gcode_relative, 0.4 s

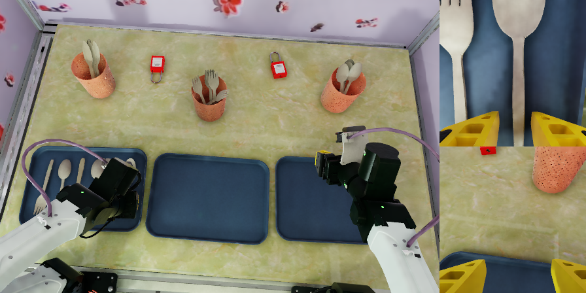R 337 -290 116, 73 12 -68, 16 -99 0, 52. L 206 219 18, 24 1 -97, 3 -100 0, 25. Camera 57 -23 879, 34 1 -94, 7 -100 1

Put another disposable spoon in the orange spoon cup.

T1 G91 G1 X0.0 Y0.0 Z0.0 A0.0 B0.0 C0.0 S52.5
T2 G91 G1 X0.1 Y-0.2 Z-0.7 A0.0 B-0.1 C-0.1 S0.0
